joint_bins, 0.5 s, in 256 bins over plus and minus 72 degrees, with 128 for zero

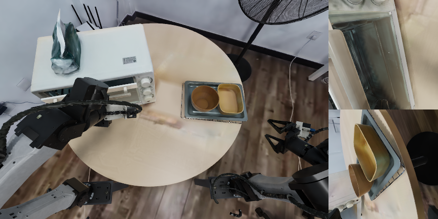R joints -68 89 49 -56 -58 -11, 215 -464 109, 76 37 -53, -45 -28 -85, 92. L joints -34 72 71 -55 -17 69, 291 177 233, 60 -6 -80, -79 10 -60, 2. Camera 51 -4 722, 40 -3 -91, -4 -100 1

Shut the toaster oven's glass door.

128 128 128 128 128 128 255 135 135 132 132 132 134 6
